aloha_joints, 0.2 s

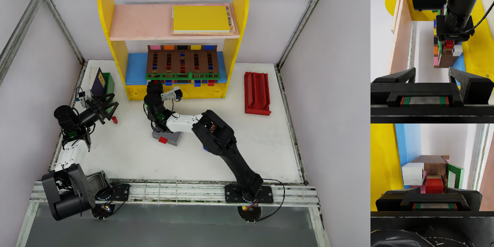R joints 55 133 91 41 53 90, 455 103 191, 100 2 0, 0 1 100, 41. L joints 22 63 24 38 67 -90, 303 256 253, 71 -71 0, 0 0 -100, 55. Camera -198 -24 969, 49 -1 -87, 1 -100 1
[0.382, 1.095, 0.426, 0.658, 1.162, -1.579, 0.60, 0.960, 2.326, 1.588, 0.721, 0.929, 1.574, 0.44]

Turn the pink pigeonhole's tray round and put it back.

[0.382, 1.095, 0.426, 0.658, 1.162, -1.579, 0.61, 0.960, 2.323, 1.589, 0.726, 0.929, 1.576, 0.33]
